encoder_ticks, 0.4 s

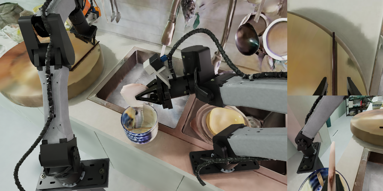R joints 26 58 20 10 -60 -15, 158 11 336, 0 97 -23, 98 -4 -17, 8. L joints 0 141 140 -68 2 26, 556 221 283, 35 -4 -94, -43 -89 -12, 31. Camera -165 11 722, 64 -2 -77, -8 -100 -3
2349,2710,2276,2164,1362,1880,8,2045,3651,3639,1269,2070,2345,31

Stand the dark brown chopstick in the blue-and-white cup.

2347,2714,2278,2162,1387,1883,0,2046,3653,3634,1265,2067,2348,31
